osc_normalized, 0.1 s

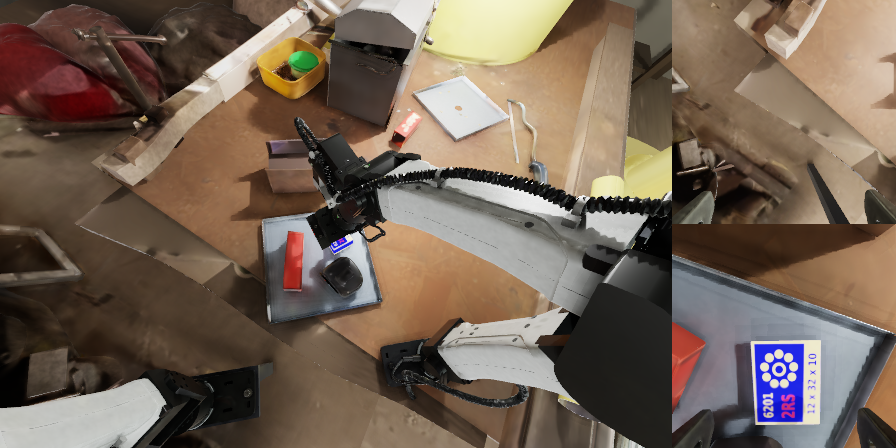R 282 -70 66, 23 9 -97, 36 -93 0, 85. L 275 394 304, 46 1 -89, 3 -100 1, 94. Camera 56 3 552, 42 -13 -90, -15 -99 7

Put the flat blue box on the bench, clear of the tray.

[0.003, 0.001, -0.034, -0.003, 0.006, 0.000, -0.78, 0.000, 0.000, 0.000, 0.000, 0.000, 0.000, -1.00]
